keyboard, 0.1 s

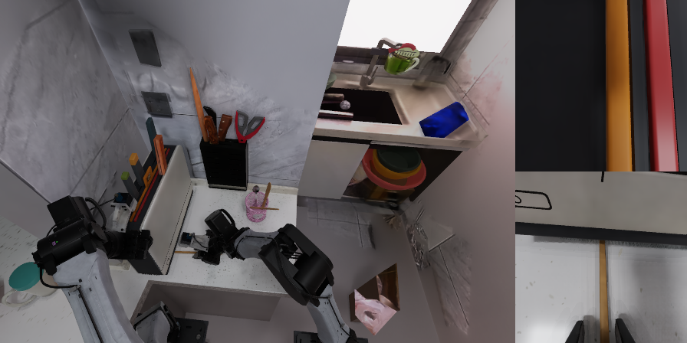R -185 837 306, -73 69 1, 1 -1 100, 26. L -303 618 255, 4 89 45, 100 -1 -6, 80. Camera 851, 2 78 62, 100 -3 0

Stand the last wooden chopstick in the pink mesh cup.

R> x26 L> x42
